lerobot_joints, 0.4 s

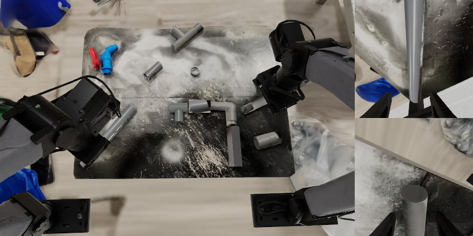R joints 8 100 61 -50 1 73, 289 -266 16, 0 0 -100, -91 -42 0, 57. L joints -38 76 49 -61 0 1, 167 190 65, 2 1 -100, -63 -78 -2, 54. Camera 56 -4 712, 26 -2 -97, -3 -100 2
{"right_j1.pos": 7.6, "right_j2.pos": 100.3, "right_j3.pos": 60.6, "right_j4.pos": -49.9, "right_j5.pos": 0.8, "right_j6.pos": 73.1, "right_grip.pos": 62, "left_j1.pos": -37.7, "left_j2.pos": 75.8, "left_j3.pos": 48.8, "left_j4.pos": -61.3, "left_j5.pos": -0.2, "left_j6.pos": 1.4, "left_grip.pos": 58}

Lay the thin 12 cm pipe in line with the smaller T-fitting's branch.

{"right_j1.pos": 7.6, "right_j2.pos": 100.3, "right_j3.pos": 60.6, "right_j4.pos": -49.9, "right_j5.pos": 0.8, "right_j6.pos": 73.1, "right_grip.pos": 61, "left_j1.pos": -37.5, "left_j2.pos": 76.0, "left_j3.pos": 48.0, "left_j4.pos": -61.4, "left_j5.pos": 0.6, "left_j6.pos": 1.9, "left_grip.pos": 59}
